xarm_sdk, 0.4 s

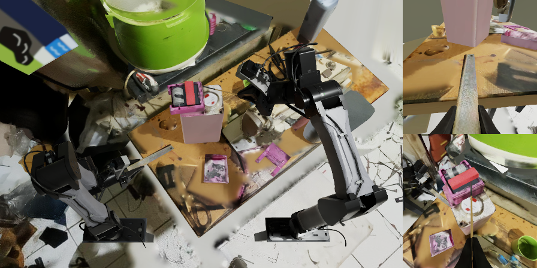R 332 -96 338, 30 74 -61, 93 -37 0, 2. L 229 245 3, 49 -84 -22, -86 -51 0, 27. Camera -68 18 1051, 37 0 -93, 0 -100 0
right.set_servo_cartesian([332.3, -96.4, 337.8, -180.0, -52.5, 68.1])
right.set_gripper_position(22)
left.set_servo_cartesian([228.7, 244.9, 3.1, -179.8, -77.3, -59.8])
left.set_gripper_position(247)

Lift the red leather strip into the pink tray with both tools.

right.set_servo_cartesian([332.6, -96.4, 337.3, -180.0, -52.5, 68.1])
right.set_gripper_position(0)
left.set_servo_cartesian([229.4, 247.9, 28.3, -183.2, -76.5, -57.0])
left.set_gripper_position(5)
